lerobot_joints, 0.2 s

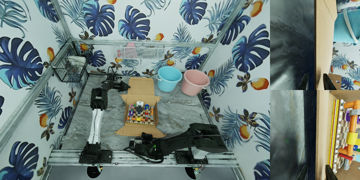R joints 88 100 42 -12 47 -16, 130 0 39, 72 21 -66, 68 -1 74, 30. L joints 3 155 124 -27 65 -27, 569 123 49, 17 -92 -36, -5 -37 93, 24. Camera -135 84 854, 64 -2 -76, 0 -100 3
{"right_j1.pos": 88.1, "right_j2.pos": 99.7, "right_j3.pos": 41.7, "right_j4.pos": -12.1, "right_j5.pos": 46.9, "right_j6.pos": -15.6, "right_grip.pos": 32, "left_j1.pos": 3.3, "left_j2.pos": 154.8, "left_j3.pos": 124.3, "left_j4.pos": -26.7, "left_j5.pos": 65.5, "left_j6.pos": -26.7, "left_grip.pos": 26}

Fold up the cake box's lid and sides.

{"right_j1.pos": 86.3, "right_j2.pos": 96.7, "right_j3.pos": 43.1, "right_j4.pos": -15.8, "right_j5.pos": 42.9, "right_j6.pos": -16.2, "right_grip.pos": 33, "left_j1.pos": 3.3, "left_j2.pos": 154.9, "left_j3.pos": 124.7, "left_j4.pos": -28.1, "left_j5.pos": 65.2, "left_j6.pos": -26.2, "left_grip.pos": 21}
